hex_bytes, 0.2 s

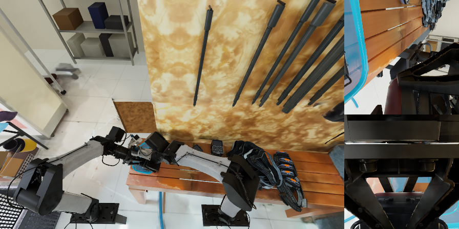R -128 713 285, -58 81 10, 19 1 98, 62. L -146 710 288, 87 46 -18, 46 -89 -6, 45. Camera 846, 0 77 64, 100 0 0

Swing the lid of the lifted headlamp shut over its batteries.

8048028028038058085D5807805802800800800CD3
